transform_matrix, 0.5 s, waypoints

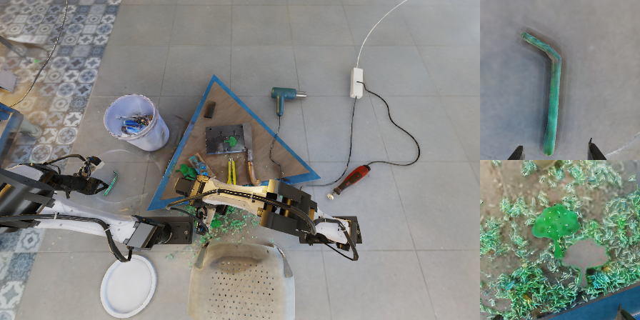R 85 130 86, -25 0 -97, 24 97 -7, 75. L 187 642 61, 11 -11 -99, -29 -95 8, 40. Camera 60 30 799, 31 0 -95, 0 -100 0
right matrix: -0.937 0.245 -0.247 0.085 0.253 0.967 -0.004 0.130 0.239 -0.066 -0.969 0.086; gripper: 0.075
left matrix: 0.951 -0.287 0.114 0.187 -0.274 -0.955 -0.114 0.642 0.141 0.078 -0.987 0.061; gripper: 0.040

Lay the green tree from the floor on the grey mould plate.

right matrix: -0.945 0.130 -0.301 0.070 0.130 0.991 0.019 0.134 0.301 -0.021 -0.954 0.056; gripper: 0.076
left matrix: 0.900 -0.398 0.179 0.186 -0.385 -0.917 -0.104 0.652 0.206 0.025 -0.978 0.059
